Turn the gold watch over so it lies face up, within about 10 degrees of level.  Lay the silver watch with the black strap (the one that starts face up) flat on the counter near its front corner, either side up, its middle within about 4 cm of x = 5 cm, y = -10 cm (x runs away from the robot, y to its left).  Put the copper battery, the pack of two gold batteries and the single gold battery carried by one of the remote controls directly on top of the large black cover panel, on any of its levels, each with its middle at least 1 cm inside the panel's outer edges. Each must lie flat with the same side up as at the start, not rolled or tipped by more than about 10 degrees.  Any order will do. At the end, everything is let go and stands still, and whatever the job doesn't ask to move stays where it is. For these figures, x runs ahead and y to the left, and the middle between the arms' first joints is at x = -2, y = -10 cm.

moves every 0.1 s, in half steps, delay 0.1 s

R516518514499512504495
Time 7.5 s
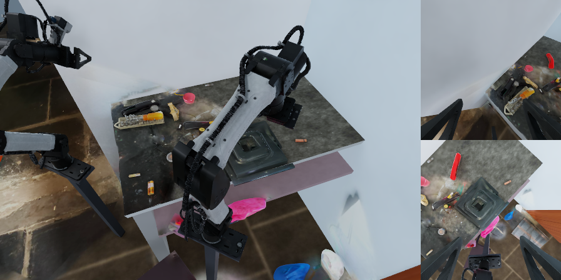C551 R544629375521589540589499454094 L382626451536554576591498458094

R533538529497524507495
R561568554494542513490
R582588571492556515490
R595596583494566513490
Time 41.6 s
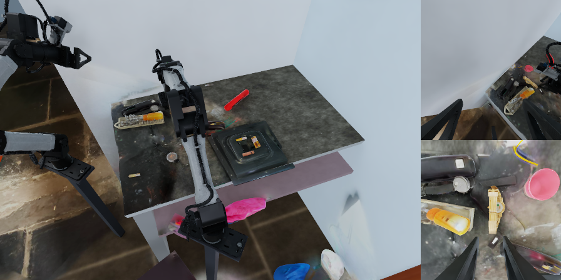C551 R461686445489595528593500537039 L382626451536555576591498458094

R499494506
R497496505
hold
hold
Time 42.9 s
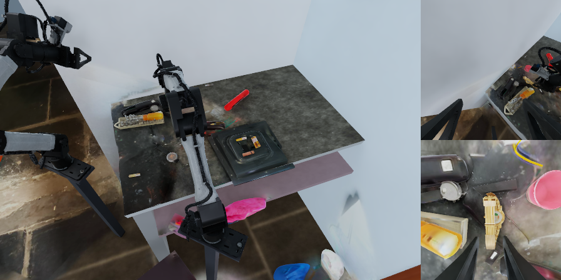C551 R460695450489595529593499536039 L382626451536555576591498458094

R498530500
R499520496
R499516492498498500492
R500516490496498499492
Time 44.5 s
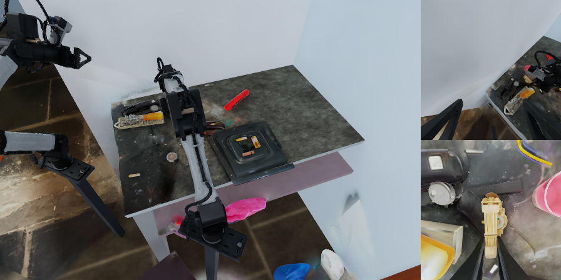C551 R460698451489595531593499536020 L382626451536555576591498458094

R509482495496500499492 L522502499491504493500
R516462498 L544504495482508487500
R527420504499504506490 L580506492468516475495
R535380515506508515490 L605504486456520464495
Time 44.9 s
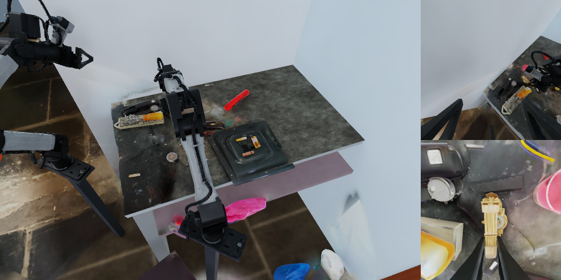C551 R460697449490596527593499537020 L387626451541557571589493454092

R537364515516518538490 L623510481447524455494
R540358512521528558490 L630514474440526450500
R532362497525534573490 L631520468438526449494
R513354508535538584490 L630516466437526447500
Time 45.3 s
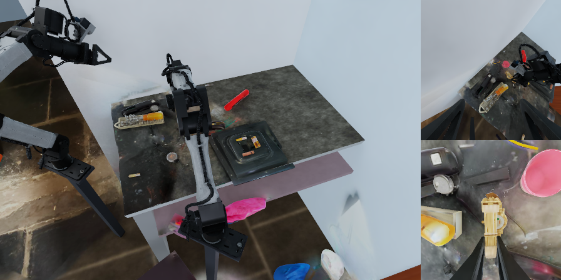C551 R468691445479595524595515526020 L406632451561564547578463450084

R494356517542538589490 L631520470439528445494
R485358522542536593490 L632522478443528442500
R487360524541532595490 L629534481442530440495
R491358522539530597490 L626546479440532440500
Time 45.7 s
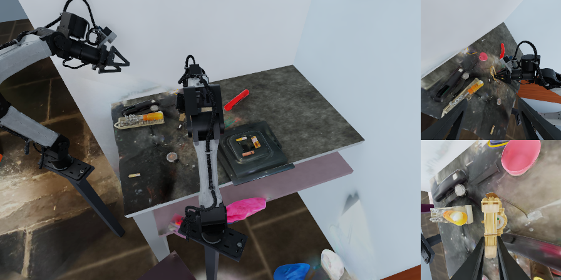C551 R470686438453581535588547506020 L425639448580557520560432458077

R497352521537528598490 L624550479442534440494
R496346517537524598490 L620548480444534438500
R498340514535518598490 L614542479450534437495
R499336508535514598490 L606536482454532438500
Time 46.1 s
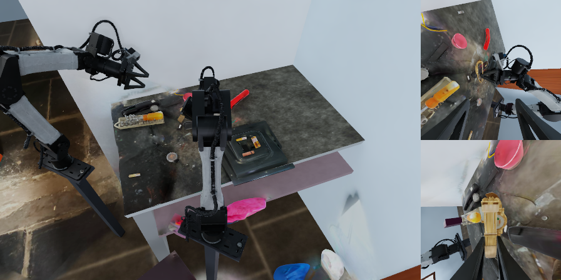C551 R472684435433558547561579490019 L442654446592538494536409478071

R505334503535508596490 L593522484463530441500
R507332495534504594490 L580508484470528446500
R505334495537498581490 L560492483479524453500
R507344493539496569490 L546488481484522460500
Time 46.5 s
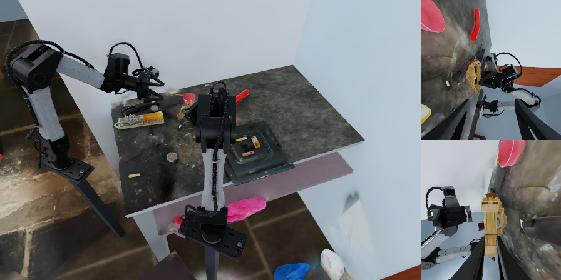C551 R473676433422527556522596484019 L456664446597514479513401497069

R505370495536492549490 L525480480492516471500
R505400495531492530490 L509474482499512482500
R506416497528494514490 L502474486504508487500
R506426497527496506490 L500486488503506493500
